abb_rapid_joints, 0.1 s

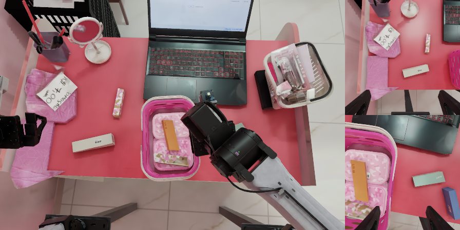R joints 44 94 88 -65 12 30, 286 -81 189, 37 7 -93, 20 -98 1, 64. L joints 13 76 97 -83 7 11, 273 353 307, 49 -1 -87, 1 -100 2, 95. Camera 144 -8 844, 27 4 -96, 4 -100 -3
T_ROB_R: MoveAbsJ [44.4,93.7,87.6,-65.2,12.4,30.3], vmax, fine, tool0;
T_ROB_R: g_MoveTo 63.9;
T_ROB_L: MoveAbsJ [13.3,75.5,97.2,-83.2,7.4,10.7], vmax, fine, tool0;
T_ROB_L: g_MoveTo 94.6;

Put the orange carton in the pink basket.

T_ROB_R: MoveAbsJ [47.8,98.6,91.4,-63.9,13.7,33.5], vmax, fine, tool0;
T_ROB_R: g_MoveTo 58.1;
